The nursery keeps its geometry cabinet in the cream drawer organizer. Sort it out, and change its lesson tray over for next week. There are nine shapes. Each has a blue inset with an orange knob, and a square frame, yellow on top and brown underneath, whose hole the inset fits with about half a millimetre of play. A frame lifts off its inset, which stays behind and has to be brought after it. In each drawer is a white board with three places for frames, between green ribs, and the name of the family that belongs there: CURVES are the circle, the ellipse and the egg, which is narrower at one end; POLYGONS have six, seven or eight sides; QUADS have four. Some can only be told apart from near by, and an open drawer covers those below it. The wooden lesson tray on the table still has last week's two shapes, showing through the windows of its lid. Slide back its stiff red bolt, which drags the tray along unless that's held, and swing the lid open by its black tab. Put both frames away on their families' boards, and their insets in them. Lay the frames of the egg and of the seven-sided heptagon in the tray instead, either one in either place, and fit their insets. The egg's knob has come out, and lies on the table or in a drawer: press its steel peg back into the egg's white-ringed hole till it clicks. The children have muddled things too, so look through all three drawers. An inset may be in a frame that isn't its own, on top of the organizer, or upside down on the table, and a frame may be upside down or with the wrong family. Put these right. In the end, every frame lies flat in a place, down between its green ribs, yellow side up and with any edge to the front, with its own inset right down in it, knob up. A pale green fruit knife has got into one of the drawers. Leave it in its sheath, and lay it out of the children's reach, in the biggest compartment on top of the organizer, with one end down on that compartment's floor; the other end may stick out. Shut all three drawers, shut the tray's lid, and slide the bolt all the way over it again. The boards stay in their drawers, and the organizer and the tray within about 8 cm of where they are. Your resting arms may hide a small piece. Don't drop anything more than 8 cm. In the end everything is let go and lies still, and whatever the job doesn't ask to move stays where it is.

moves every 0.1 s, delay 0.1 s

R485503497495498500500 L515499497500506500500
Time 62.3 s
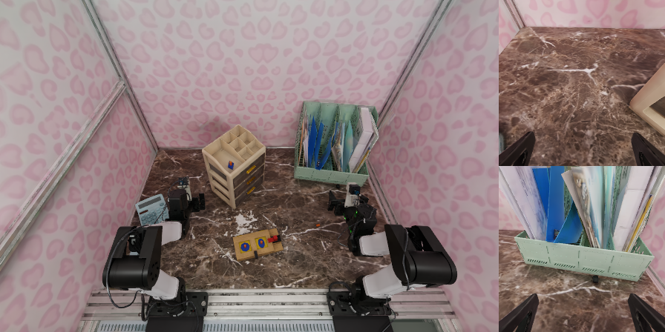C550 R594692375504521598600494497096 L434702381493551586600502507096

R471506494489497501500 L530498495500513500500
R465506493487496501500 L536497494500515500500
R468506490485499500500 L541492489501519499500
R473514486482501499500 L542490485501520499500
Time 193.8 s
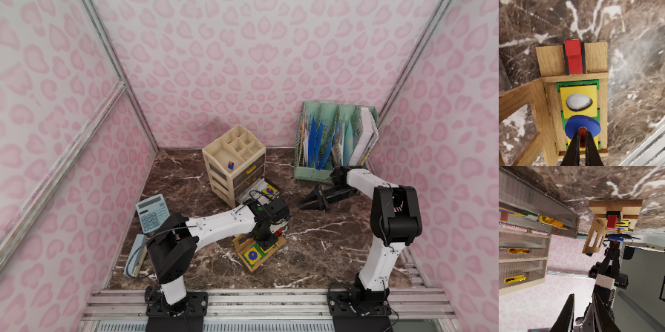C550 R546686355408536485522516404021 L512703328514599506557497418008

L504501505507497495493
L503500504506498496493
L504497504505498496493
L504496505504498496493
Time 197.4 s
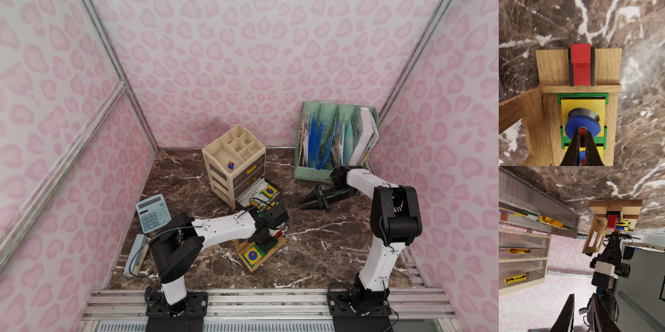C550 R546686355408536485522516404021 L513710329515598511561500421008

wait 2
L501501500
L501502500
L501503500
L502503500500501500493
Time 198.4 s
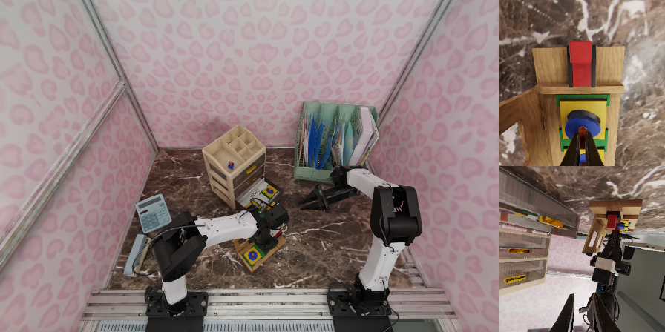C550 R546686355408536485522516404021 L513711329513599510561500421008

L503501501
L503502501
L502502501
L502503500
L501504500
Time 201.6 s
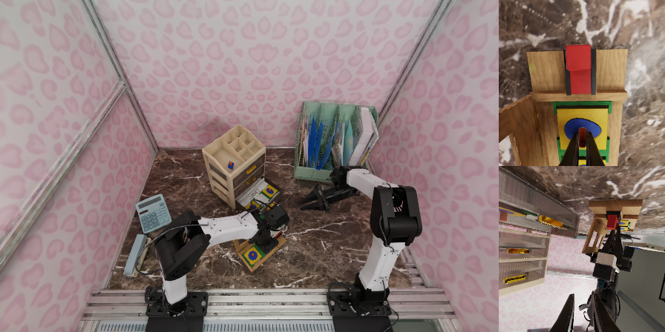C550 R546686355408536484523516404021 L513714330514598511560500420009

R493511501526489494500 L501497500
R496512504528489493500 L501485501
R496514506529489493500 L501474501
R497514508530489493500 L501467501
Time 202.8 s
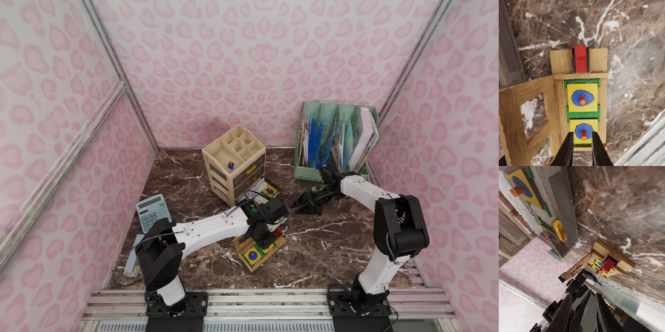C550 R541694356421561491554561442028 L511695328519597513559499419019

R503508514523494493500 L470466490502499494500
R502507515524494493506 L465466489503499494500
R502507516524494493505 L464468490504498495500
R503507516524494493500 L462471490504498496500
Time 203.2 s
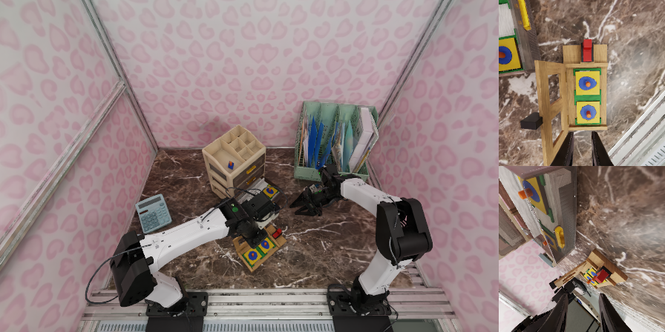C550 R541696357425566497560566455036 L504684326526595517560498420019

R503506516524494493505 L462472490505497496500
R503505517525494493506 L462472491506497496500
R502505517525494493500 L462472491506497496500
R502505518527493492505 L473482494504498498500
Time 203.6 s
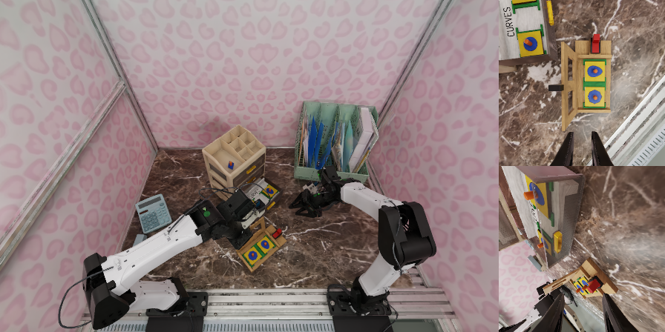C550 R541698357429570504566568469042 L493674324532592524563499422019

R502505519530492491505 L484493496
R502504520532491491508 L493501498
R501503520533490490505 L496502500
R500501521534490490507 L497501500
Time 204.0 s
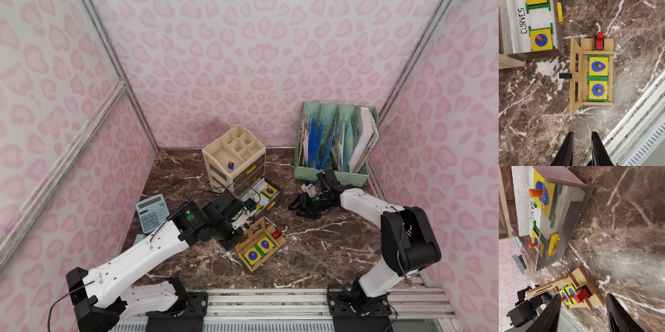C550 R542701358433574511572568485049 L489670323533591526563499423019

R499500522534490490505 L497501500
R498498521534490490508 L498501500
R497496522534490491505
R496494520534490491507
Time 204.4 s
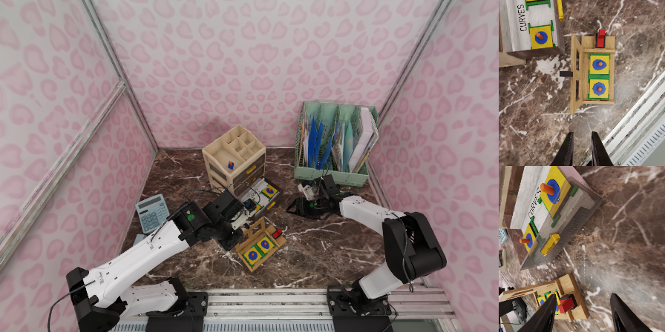C550 R541704358439576523579560512060 L488671323532591525563500423019

R495493520534490491505 L500498500
R494491519534489491500
R492489519535489491500
R491488519535489492500
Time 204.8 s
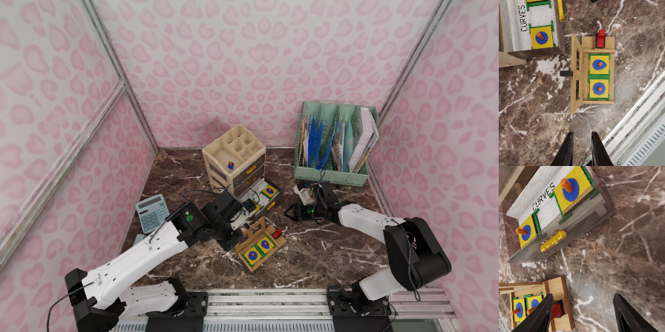C550 R539705358442574533581548534065 L488671322532591526563500423019

R489487518535489492500
R488485518535490493500
R486483517535490493500
R484481517534490494500
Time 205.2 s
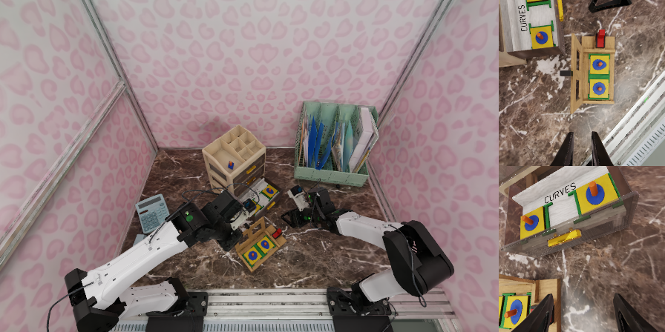C550 R536706357443571541578531555065 L488671322532591526563500423019

R482481517534490495500
R480483520530492496500
R480487522526494497500
R482490523522496498500
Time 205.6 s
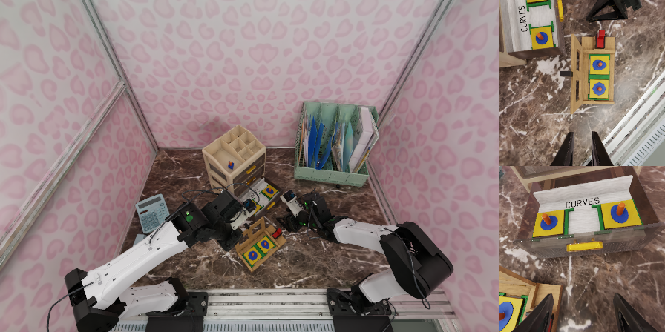C550 R530705357441564549571513569065 L488671323532591526563500423019

R487494523517499499500
R489492522514501501500
R490492522511502502500
R490491522510502503500
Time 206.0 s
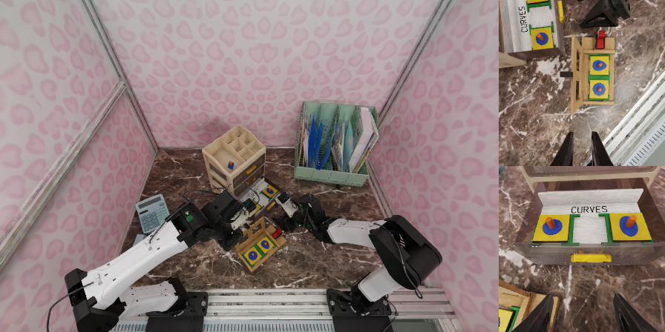C550 R527707359441562551568505573065 L488671323532591526563500423019

R490490523510502503500
R489489523510502503500
R490488521510502503500
R492487519509502503500
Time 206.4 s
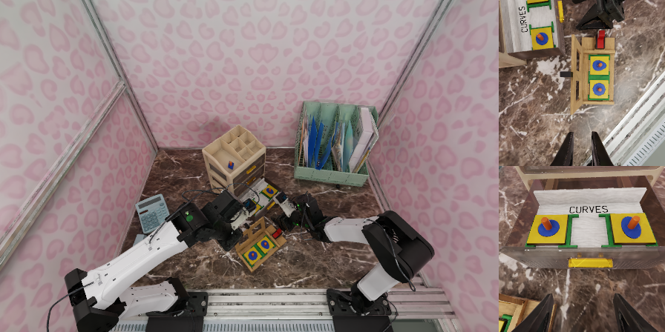C550 R526709360441562552568504573065 L488671323532591526563500423019

R494486517509502503500
R494486517509502503500
R495487517509502503500
R495487517508502503500
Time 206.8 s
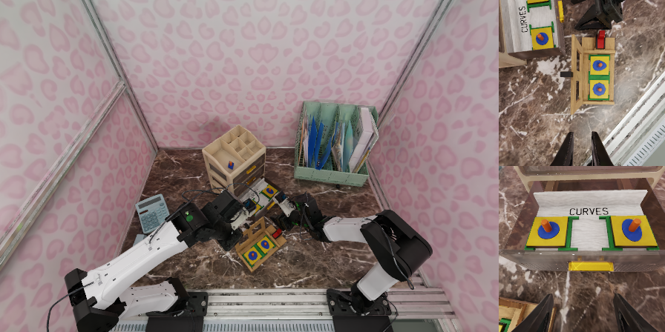C550 R525709361441561552568504573065 L488671323532591526563500423019

R495488514507502502500
R497489511506501502500
R498493506504501502500
R499497502
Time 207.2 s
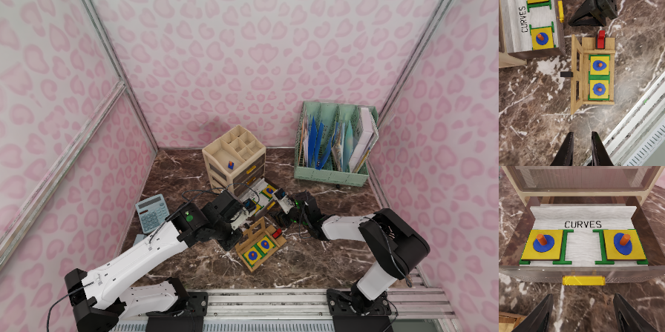C550 R524706365441557557569501572065 L488671323532591526563500423019

hold
R501502499
R501502498
R501503498
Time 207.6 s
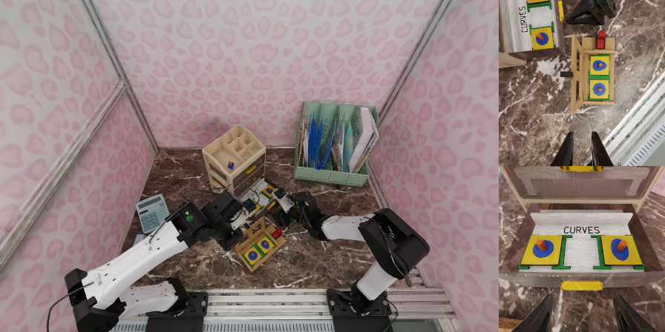C550 R524705365440555558570500572065 L488671323532591526563500423019

R501503498
R501503498
R501503498
R501503498
R501503498
R501502498
R501502498
R501502499
R501502499
R501502499
R501502499
R501502499
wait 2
R493503506501500500500
R486505511502500502500
R476502521505500505500
R466490531510500509500
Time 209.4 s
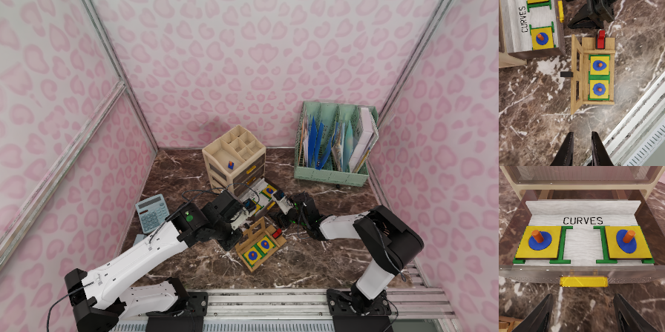C550 R523711365441559556569501572065 L488671323532591526563500423019

R461479539515501513500
R460475541516501515500
R459474541517501516500
R459473541517501516500
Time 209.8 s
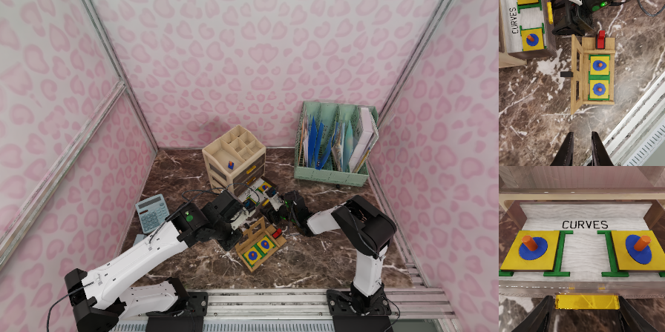C550 R514714373438552559569501572065 L488671323532591526563500423019

R462472538515501514500
R465472535513501512500
R472473528511501510500
R477474523510501508500
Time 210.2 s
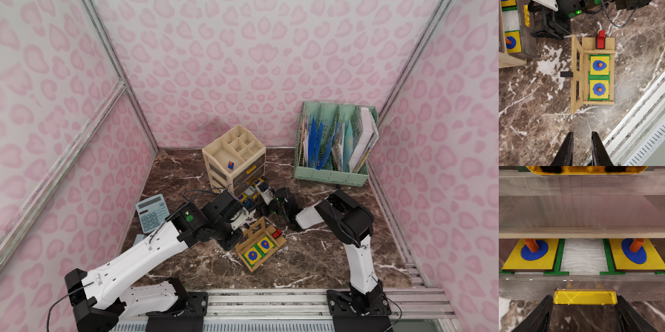C550 R504713383434542563569501572065 L488671323532591526563500423019

R484478516508500507500
R488480512507500505500
R490482509506500505500
R491482508506500505500
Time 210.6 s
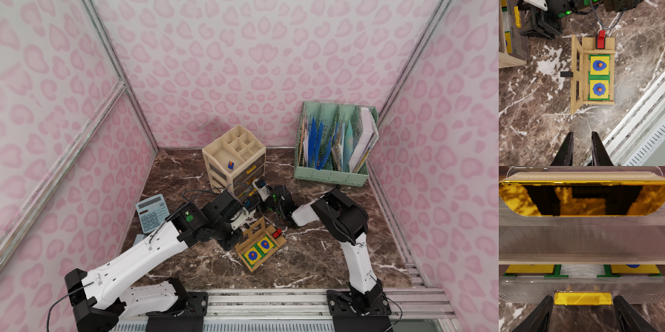C550 R501712386433538564569501572065 L488671323532591526563500423019

R500483502506500504500
R508483496506500504500
R512482495505500504500
R513479497505500504500
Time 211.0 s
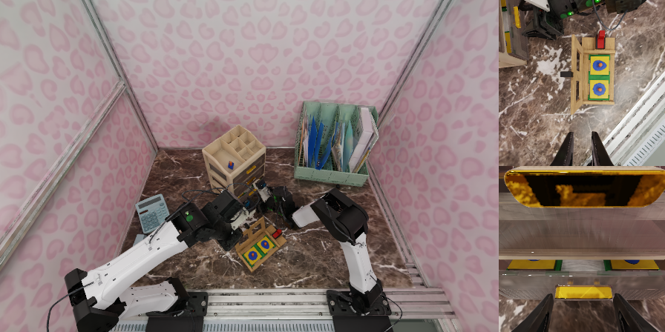C550 R503713384433539564569501572065 L488671323532591526563500423019

R510467506507500505500
R509461511508499505500
R512458513506497504500
R516458513504496502500
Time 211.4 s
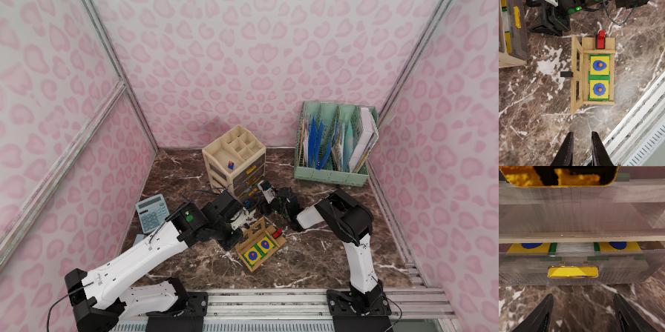C550 R507712385434538565571501571065 L488671323532591526563500423019

R516453508501494500500
R513448504500493498500
R495447493500494498500
R481449486501495499500
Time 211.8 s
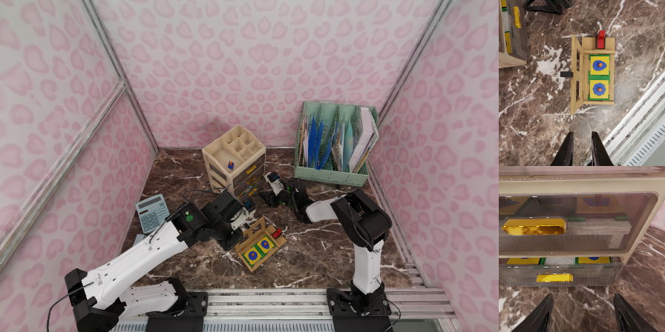C550 R514701388434539564570502572065 L488671323532591526563500423019

R478465486502497500500
R481478489502499500500
R488484497503502501500
R492482502504504502500
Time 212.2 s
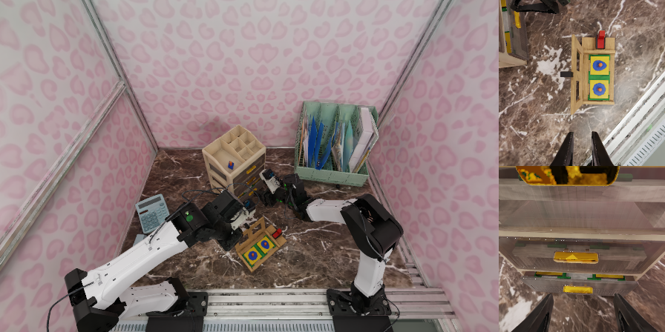C550 R508694383431540560566501575065 L488671323532591526563500423019

R492479503505504504500
R490477503505504504500
R491476503506503505500
R493476505506503505500
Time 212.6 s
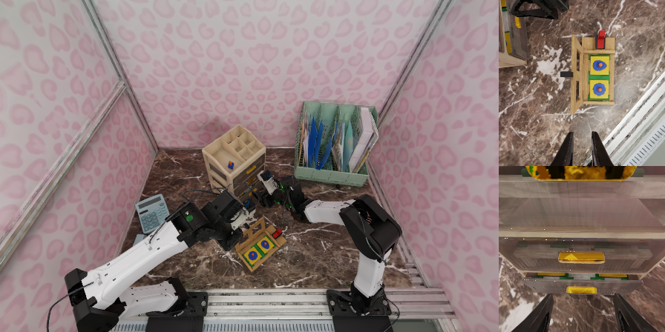C550 R507694382433541562568501573065 L488671323532591526563500423019

R494476506506502505500
R496477506506502505500
R495477506506501504500
R495477505506501504500
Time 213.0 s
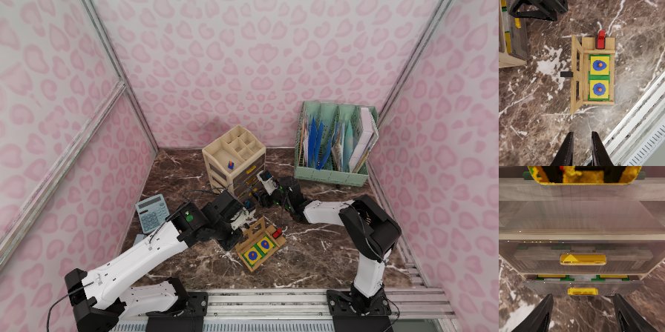C550 R506694382434541563569501573065 L488671323532591526563500423020

R495478505506501504500
R495478505505501504500
R496480504504500504500
R498485503503500503500
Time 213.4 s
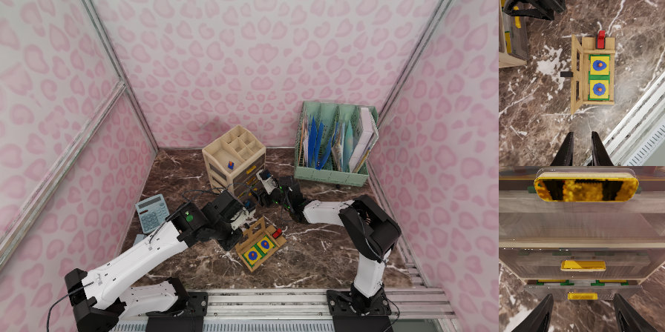C550 R505692382434539564569500572065 L488671323532591526563500423020

R500491501
R500497500
hold
R501502499
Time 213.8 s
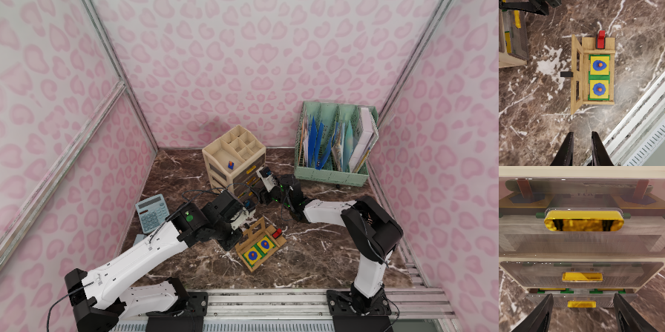C550 R505688383433534565570500572065 L488671323532591526563500423020

R501502499
R501502499
R500502499
hold
R501502500
R501502500
R501502499
R500502499
R500502500
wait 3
R495501504501500501500
R490501509502500502500
R487501512502500502500
R485504513
R487509509
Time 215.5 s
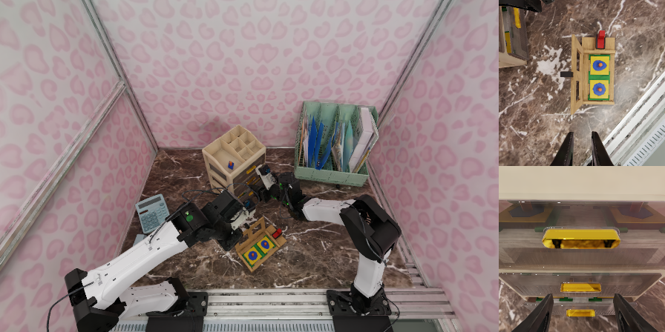C550 R503685386432532566570499572065 L488671323532591526563500423020

R489511506
R493511503
R495511502
R497511501
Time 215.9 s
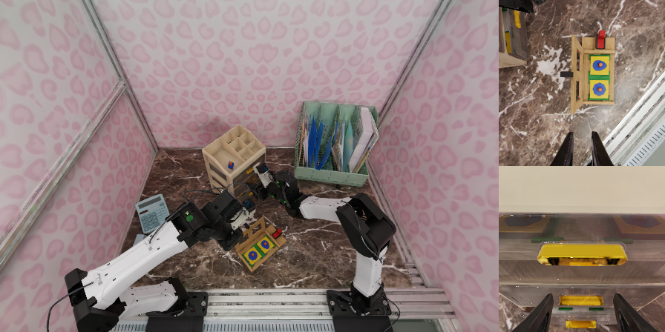C550 R501685387432531566569500572065 L488671323532591526563500423020

R497511501
R497511501
R497511501
R497511501499500500490
R497509501500500500490
R498505501500501500494
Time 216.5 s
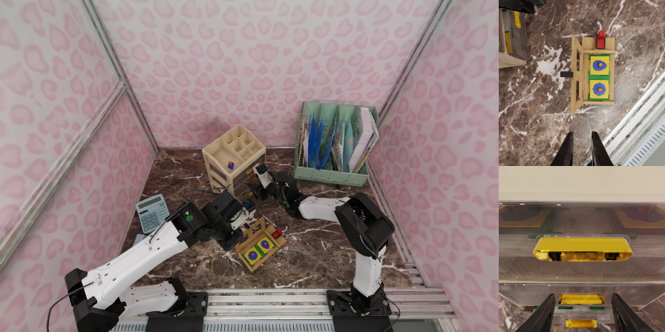C550 R501687387432532566569500572059 L488671323532591526563500423020

hold
R500498501
R500498502
R501499501501500500482
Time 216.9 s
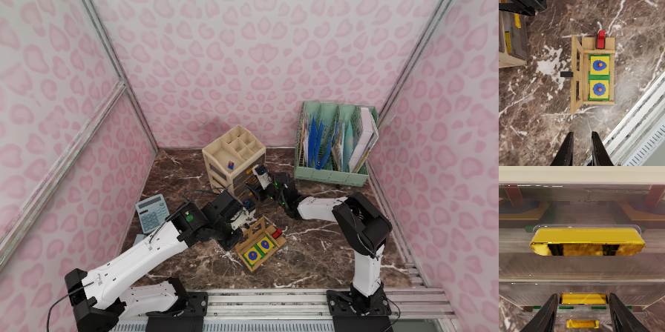C550 R500688387432532566570500572056 L488671323532591526563500423020

R501500501500500500482
R501500501500500500490
R501500501500500500490
R500500501500500500490
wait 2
R506500497
R510500494499500499490
R517501486498500497490
R523501478497499496490
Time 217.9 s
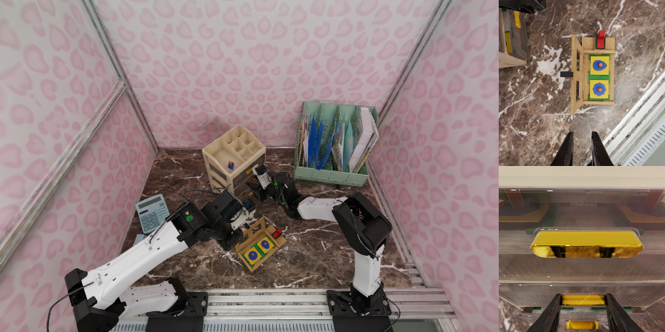C550 R500688387432532566570500572049 L488671323532591526563500423020

R529502471496499495490
R532502468494499494490
R533502468494499494490
R531502470494499494490
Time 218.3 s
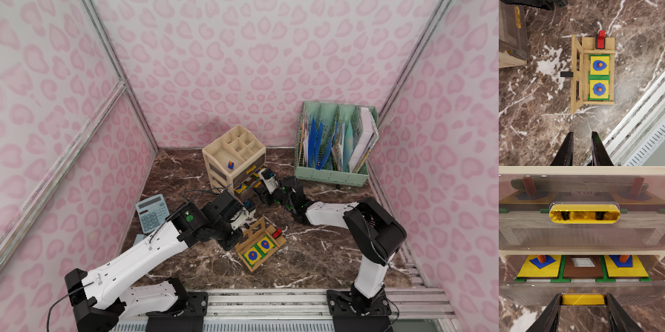C550 R507688380433535565570500572049 L488671323532591526563500423020

R525501475495499495490
R521501478496499496490
R518501481497499497490
R517501482498499497490
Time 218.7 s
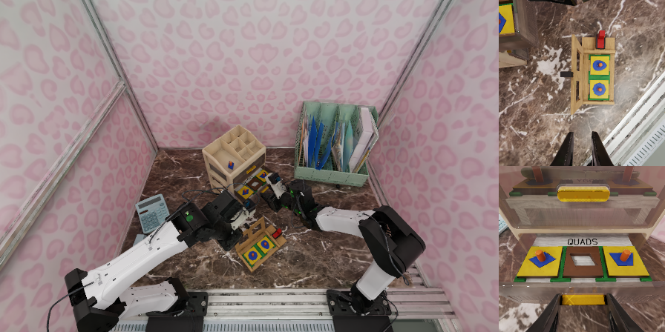C550 R514688374434539564570500572049 L488671323532591526563500423020

R515501484
R514501485
R513501486
R513501486
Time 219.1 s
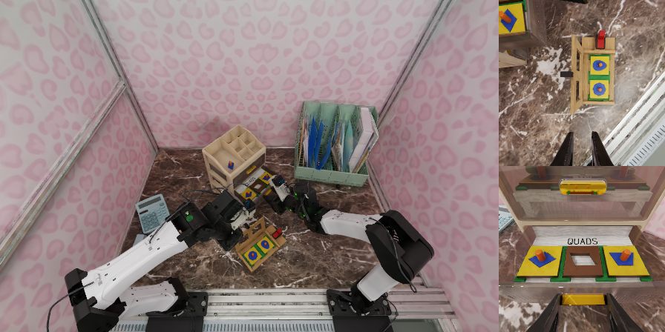C550 R517688372434540564570500572049 L488671323532591526563500423020

R512501487
R511501488
R510501488
R508501489
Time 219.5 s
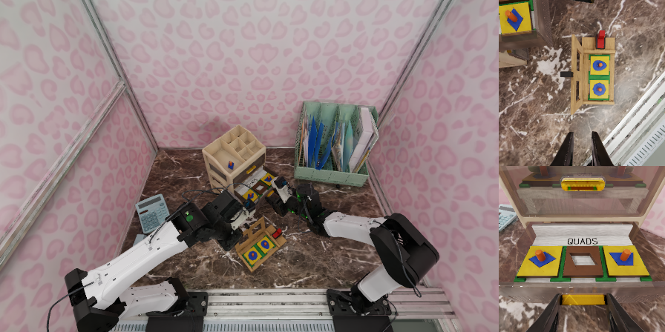C550 R519688370434540564570500572049 L488671323532591526563500423020

R507501491
R506501492
R506501492
R506501492
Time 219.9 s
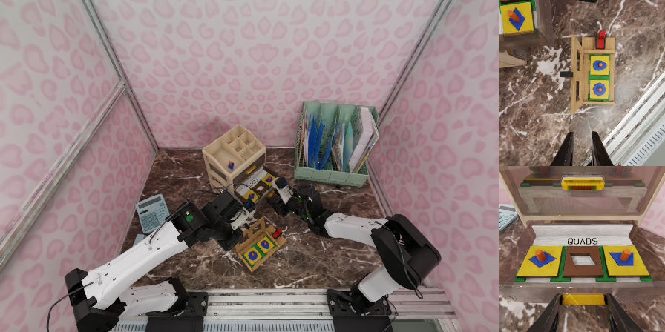C550 R519688369434540564570500572049 L488671323532591526563500423020

R505501493
R503501496
R501501498
hold
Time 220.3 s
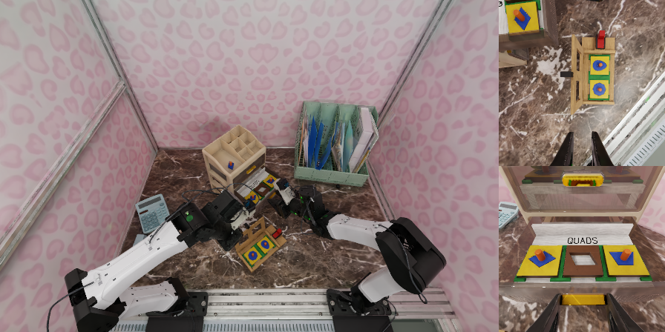C550 R521688368435541563570501572049 L488671323532591526563500423020

hold
R500500499501500500516 L508495512501499499500
R500500500501500500516 L516490524
R499500500500500500512 L523485535502498498500
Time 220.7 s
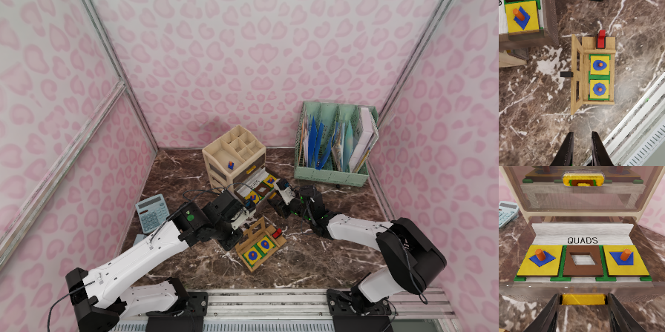C550 R521688368435541563569500572057 L488671324531591526564500423020

L519484528503499496500
L513479528504499496509
L507474531504497497509
L508468539503496497505
